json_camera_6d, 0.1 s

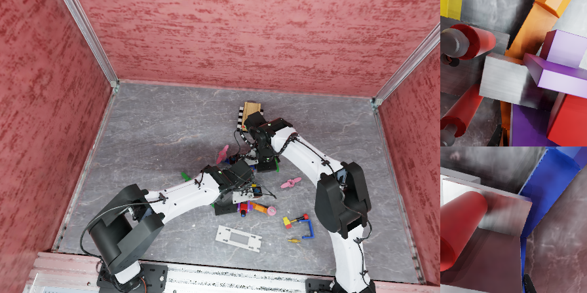R 146 71 870, 1 46 89, -12 -88 46, 19. L 24 190 807, 14 43 89, 14 88 -45, 17. Camera 827, 1 -47 -88
{"right": {"position": [0.146, 0.071, 0.870], "rotation": [-0.993, 0.111, -0.044, -0.119, -0.881, 0.457], "gripper": 0.019}, "left": {"position": [0.024, 0.190, 0.807], "rotation": [0.980, -0.189, -0.068, 0.139, 0.883, -0.449], "gripper": 0.017}}

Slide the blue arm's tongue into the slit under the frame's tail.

{"right": {"position": [0.142, 0.078, 0.866], "rotation": [-0.993, 0.108, -0.057, -0.122, -0.881, 0.457], "gripper": 0.004}, "left": {"position": [0.023, 0.188, 0.809], "rotation": [0.979, -0.191, -0.064, 0.144, 0.885, -0.443], "gripper": 0.001}}
